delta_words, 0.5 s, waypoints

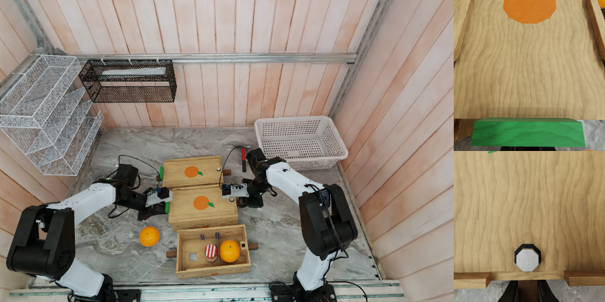R 55 811 414, -42 91 -4, -9 0 100, 16. L -219 811 390, 71 70 6, 9 0 -100, 16. Camera 882, 0 77 63, 100 0 0

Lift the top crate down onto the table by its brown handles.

R down 18 near 2 tipaway 0 close 16 L down 16 tipaway 1 close 16
